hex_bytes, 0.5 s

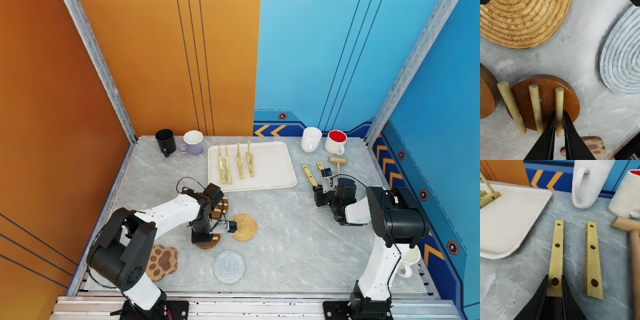R 323 860 580, -25 52 82, 96 0 29, 18. L -122 845 356, 0 100 0, 8 0 -100, 12. Camera 874, 0 76 65, 100 0 0

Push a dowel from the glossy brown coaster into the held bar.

8FD7796D17FE7F4808FFF9287286317A0A7C759FFF
